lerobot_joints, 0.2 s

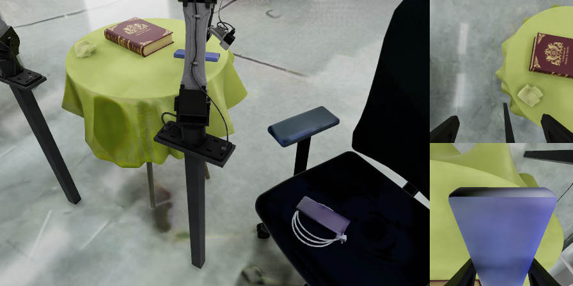R joints 23 121 99 -78 -10 97, 323 -176 74, -23 11 -97, -94 -27 20, 58. L joints 12 75 99 -84 7 11, 275 387 318, 50 -1 -87, -2 -100 0, 92. Camera -530 -669 608, 64 31 -70, 45 -89 2
{"right_j1.pos": 22.9, "right_j2.pos": 121.1, "right_j3.pos": 99.4, "right_j4.pos": -77.7, "right_j5.pos": -10.2, "right_j6.pos": 96.8, "right_grip.pos": 63, "left_j1.pos": 11.7, "left_j2.pos": 75.4, "left_j3.pos": 99.0, "left_j4.pos": -83.7, "left_j5.pos": 7.3, "left_j6.pos": 10.9, "left_grip.pos": 100}

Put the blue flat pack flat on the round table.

{"right_j1.pos": 26.9, "right_j2.pos": 125.0, "right_j3.pos": 101.1, "right_j4.pos": -74.4, "right_j5.pos": -13.0, "right_j6.pos": 105.7, "right_grip.pos": 48, "left_j1.pos": 11.7, "left_j2.pos": 75.4, "left_j3.pos": 99.0, "left_j4.pos": -83.7, "left_j5.pos": 7.3, "left_j6.pos": 10.9, "left_grip.pos": 100}
